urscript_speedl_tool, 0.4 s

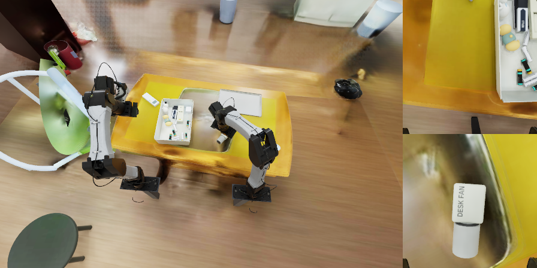R 153 888 511, 19 96 22, 81 -2 -59, 92. L -347 692 504, 5 90 44, 100 -2 -7, 92. Camera 1433, 2 88 48, 100 -2 0

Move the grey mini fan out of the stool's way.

speedl(in_tool([-0.016, -0.007, 0.007, -0.01, 0.02, 0.03]), a=5) # right
rq_move(0) # right
speedl(in_tool([0.000, 0.000, 0.000, 0.00, 0.00, 0.00]), a=5) # left
rq_move(0) # left
